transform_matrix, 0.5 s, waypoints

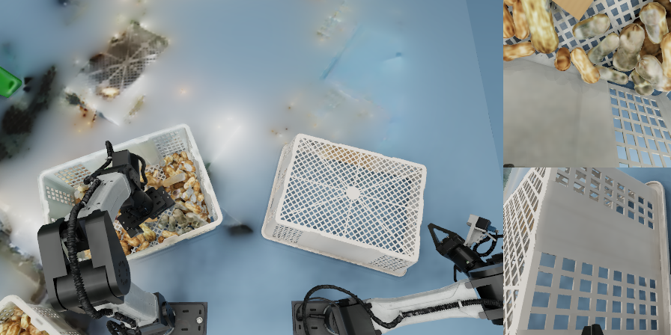R 232 -537 134, 83 36 -43, -8 -68 -73, 0. L 254 259 186, -12 -11 -99, 65 -76 0, 91. Camera 67 4 1059, 36 -1 -93, -1 -100 1
right matrix: 0.557 -0.076 0.827 0.232 -0.634 -0.682 0.364 -0.537 0.536 -0.727 -0.428 0.134; gripper: 0.000
left matrix: 0.752 0.647 -0.124 0.254 0.638 -0.762 -0.107 0.259 -0.164 0.001 -0.986 0.186; gripper: 0.091

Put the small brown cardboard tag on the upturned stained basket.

right matrix: 0.558 -0.077 0.827 0.232 -0.635 -0.681 0.365 -0.537 0.535 -0.728 -0.428 0.134
left matrix: 0.401 0.915 -0.050 0.290 0.914 -0.403 -0.043 0.309 -0.059 -0.029 -0.998 0.182; gripper: 0.092
